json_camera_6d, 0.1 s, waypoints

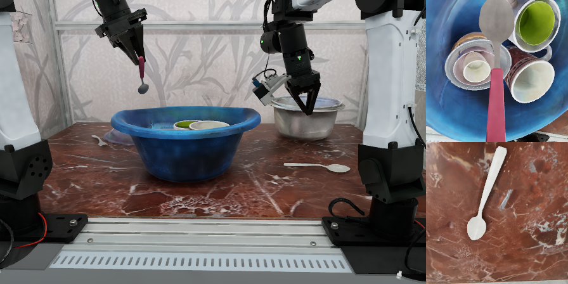R 227 -81 739, 29 90 33, 1 -35 94, 23. L -163 -182 667, 36 85 39, 78 -50 37, 12. Camera 303, 0 -95 -31
{"right": {"position": [0.227, -0.081, 0.739], "rotation": [-0.957, 0.267, 0.109, 0.010, -0.349, 0.937], "gripper": 0.023}, "left": {"position": [-0.163, -0.182, 0.667], "rotation": [-0.512, -0.172, 0.841, 0.780, -0.503, 0.372], "gripper": 0.012}}

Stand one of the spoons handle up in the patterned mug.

{"right": {"position": [0.245, -0.067, 0.738], "rotation": [-0.961, 0.207, 0.185, 0.102, -0.355, 0.929], "gripper": 0.024}, "left": {"position": [-0.117, -0.195, 0.645], "rotation": [-0.538, -0.014, 0.843, 0.714, -0.538, 0.447], "gripper": 0.001}}
